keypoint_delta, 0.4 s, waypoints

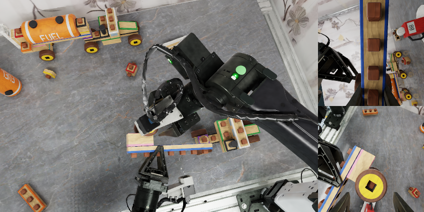R -6 524 110, -61 75 -23, -51 -16 84, 65. L -3 584 42, 23 0 97, -26 96 6, 31. Camera 759, 0 96 27, 100 0 0

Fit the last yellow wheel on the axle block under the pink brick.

R504494497500499497494495503 L499501500508471497492531501
